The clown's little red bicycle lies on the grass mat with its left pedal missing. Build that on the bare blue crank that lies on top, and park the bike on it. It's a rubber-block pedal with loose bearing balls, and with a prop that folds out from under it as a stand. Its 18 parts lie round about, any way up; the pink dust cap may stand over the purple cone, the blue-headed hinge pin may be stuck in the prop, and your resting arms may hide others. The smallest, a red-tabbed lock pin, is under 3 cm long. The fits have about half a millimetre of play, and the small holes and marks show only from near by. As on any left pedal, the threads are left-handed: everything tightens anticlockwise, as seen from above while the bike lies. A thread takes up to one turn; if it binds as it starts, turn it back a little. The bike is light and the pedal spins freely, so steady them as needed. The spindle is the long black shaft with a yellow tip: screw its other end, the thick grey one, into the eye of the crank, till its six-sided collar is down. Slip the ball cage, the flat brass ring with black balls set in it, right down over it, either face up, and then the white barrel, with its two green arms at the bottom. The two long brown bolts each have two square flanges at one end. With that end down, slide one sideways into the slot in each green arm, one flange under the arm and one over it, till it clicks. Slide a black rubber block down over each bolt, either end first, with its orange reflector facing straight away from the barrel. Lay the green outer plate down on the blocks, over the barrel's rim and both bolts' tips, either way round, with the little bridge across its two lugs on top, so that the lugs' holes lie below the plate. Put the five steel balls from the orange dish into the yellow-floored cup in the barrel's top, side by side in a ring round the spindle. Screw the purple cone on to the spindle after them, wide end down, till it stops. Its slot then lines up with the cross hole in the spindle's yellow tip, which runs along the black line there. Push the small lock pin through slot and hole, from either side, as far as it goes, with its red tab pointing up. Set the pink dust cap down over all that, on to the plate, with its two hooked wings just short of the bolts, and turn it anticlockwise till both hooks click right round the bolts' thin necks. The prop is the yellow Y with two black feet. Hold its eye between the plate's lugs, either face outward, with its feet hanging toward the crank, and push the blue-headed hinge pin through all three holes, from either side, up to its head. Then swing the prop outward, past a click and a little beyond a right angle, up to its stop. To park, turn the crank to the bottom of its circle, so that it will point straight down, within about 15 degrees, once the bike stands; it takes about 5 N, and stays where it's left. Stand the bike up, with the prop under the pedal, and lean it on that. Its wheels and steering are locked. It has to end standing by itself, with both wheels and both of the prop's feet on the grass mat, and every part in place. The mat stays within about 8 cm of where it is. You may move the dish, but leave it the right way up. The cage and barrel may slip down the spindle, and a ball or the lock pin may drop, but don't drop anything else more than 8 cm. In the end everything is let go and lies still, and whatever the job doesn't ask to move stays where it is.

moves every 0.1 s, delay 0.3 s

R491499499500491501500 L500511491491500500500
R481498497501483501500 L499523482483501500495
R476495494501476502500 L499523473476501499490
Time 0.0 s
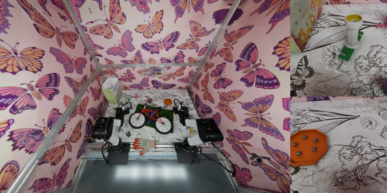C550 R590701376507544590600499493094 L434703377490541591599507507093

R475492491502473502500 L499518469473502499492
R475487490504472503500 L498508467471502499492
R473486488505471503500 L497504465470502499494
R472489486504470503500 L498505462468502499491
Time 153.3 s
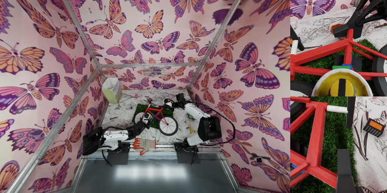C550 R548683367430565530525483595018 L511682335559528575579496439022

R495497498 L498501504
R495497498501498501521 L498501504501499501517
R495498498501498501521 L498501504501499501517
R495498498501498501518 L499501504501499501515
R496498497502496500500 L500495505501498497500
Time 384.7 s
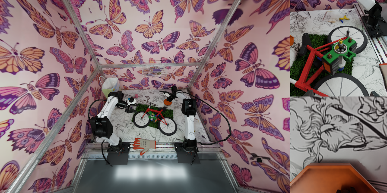C550 R570719414469591527567501574009 L482655343590541489487500401059

R475463482500484504500
R465458481503480506500
R458453478504477508500
R461451482506480509500
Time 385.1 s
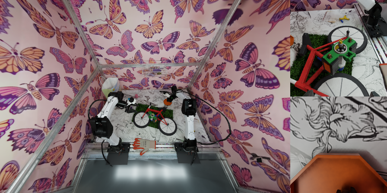C550 R569718410470593520565505576009 L482655343590541489487500401059

R463445481507480510500
R463444479508480511500
R466447480508481510500
R465450475507480511500
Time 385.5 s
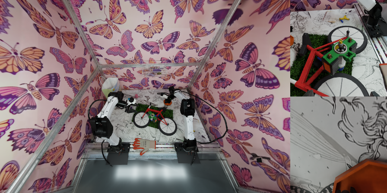C550 R560715403465593509550510586009 L482655343590541489487500401059

R464453470505480511500
R468458470504481511500
R467456468504481512500
R467454466504480512500
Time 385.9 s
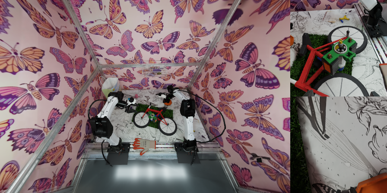C550 R553707399460591507536509593009 L482655343590541489487500401059

R470455467504482512500
R469454465504481513500
R470454462503481513500
R473456464503482513500
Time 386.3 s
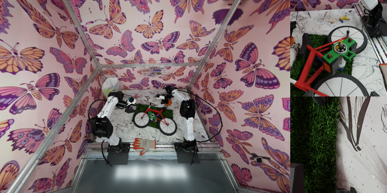C550 R544702389455589497517512598009 L482655343590541489487500401059

R473455461503482514500
R473454458503482514500
R475456460503483514500
R475454458503482515500
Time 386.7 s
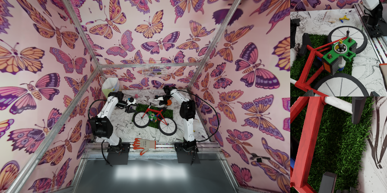C550 R537695380451586489500513599009 L482655343590541489487500401059

R476454457503482515500
R477455455502482515500
R477453453502482515500
R478453451502482516500
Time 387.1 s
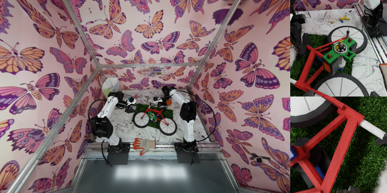C550 R531689370447583481483512598009 L482655343590541489487500401059

R481455452501484516500
R486461462501488514500
R489464467501490513500
R490467470501491512500
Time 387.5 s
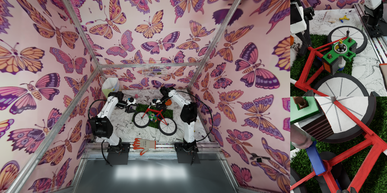C550 R526682359445579472465509593009 L482655343590541489487500401059

R491468470501491512500
R491467472501492511500
R492468474501493511500
R493470477501495510500
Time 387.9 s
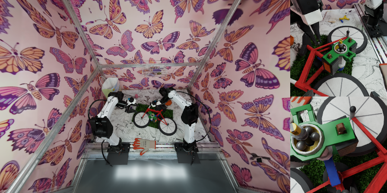C550 R524678353444576467457507590009 L482655343590541489487500401059

R493471478501495510500
R494472479500496510500
R494472479500496510500
R495473480500496510500
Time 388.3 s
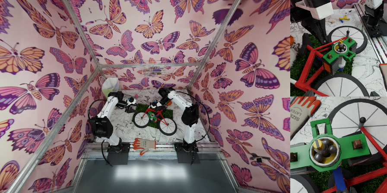C550 R522675348444574463450505586009 L482655343590541489487500401059

R495474482500497509500
R496475484501498508500
R496477486501499508500
R496477487501499508500
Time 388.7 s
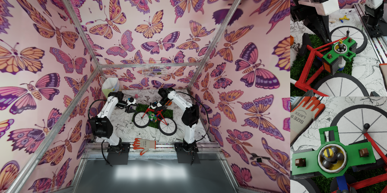C550 R521673346444573461447505585009 L482655343590541489487500401059

R496477487501499508500
R496478488501499508500
R497480489501499507500
R498486493500499505500
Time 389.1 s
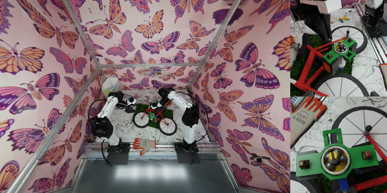C550 R521673345444573460447505584009 L482655343590541489487500401059

R498495496
R499501499
R500503501
R500503501
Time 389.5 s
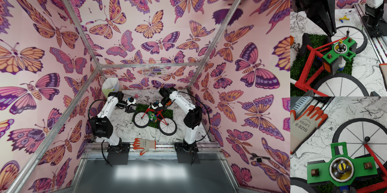C550 R520667342439569461446499584009 L482655343590541489487500401059

R500503502
R500503502
R500503502
R500503502
R500503502
R500503502
R500503502
R500501502
hold
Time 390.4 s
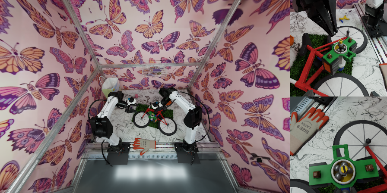C550 R520667342439568460445500584009 L482655343590541489487500401059

hold
hold
hold
hold
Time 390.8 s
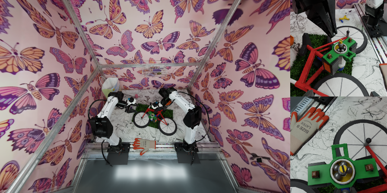C550 R520667342439568460445500584009 L482655343590541489487500401059

hold
R498503502501501500500
R496505503502501501500
R495508501
R494511499
R494510496
R495505497
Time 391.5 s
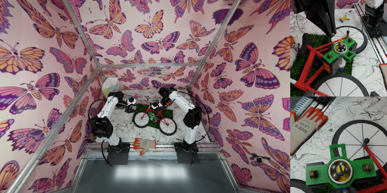C550 R520667342439568461445499584009 L482655343590541489487500401059

R496503497501501500500
R497502496
R497503495
R498502495
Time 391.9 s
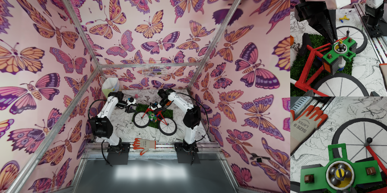C550 R518671342439568460445500584009 L482655343590541489487500401059

R499498496
R499497497
R499497497
R500497497
